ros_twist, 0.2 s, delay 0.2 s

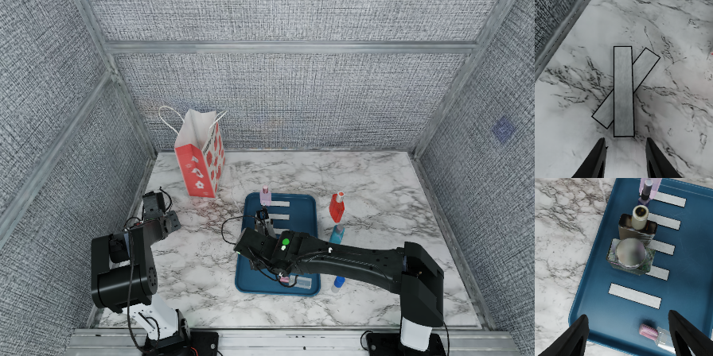R 228 71 140, 54 15 -83, 25 -97 -1, 72. L 368 430 38, 52 27 -81, 47 -88 1, 37. Camera -119 58 896, 63 1 -78, 1 -100 -1

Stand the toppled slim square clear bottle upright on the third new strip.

right_twist: {linear: {x: -0.022, y: -0.039, z: -0.026}, angular: {x: -0.21, y: 0.33, z: 0.57}}
right_gripper: {position: 0.055}
left_twist: {linear: {x: 0.000, y: 0.000, z: 0.000}, angular: {x: 0.00, y: 0.00, z: 0.00}}
left_gripper: {position: 0.036}
